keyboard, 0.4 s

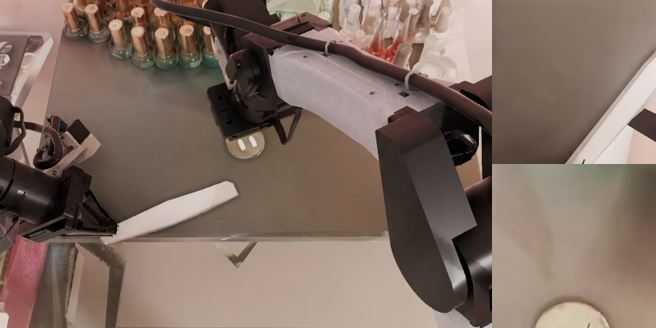R 9 664 425, -13 94 31, 92 0 39, 7. L -162 688 278, 68 73 -6, 73 -68 -1, 2. Camera 703, 2 88 47, 100 -2 0

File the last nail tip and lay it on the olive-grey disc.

R> d2 f13 s3 k1 x7 L> w1
